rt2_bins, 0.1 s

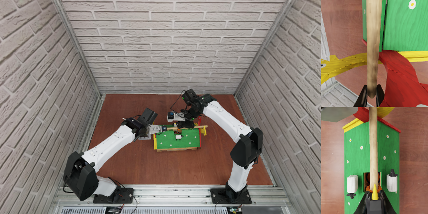R 320 -45 196, 1 43 -90, 100 6 3, 17. L 303 142 178, 50 -4 -86, -86 -6 -50, 11. Camera -118 65 903, 63 0 -78, 0 -100 0

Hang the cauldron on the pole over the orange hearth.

0 128 128 128 129 128 128 137 128 127 128 128 127 127 172
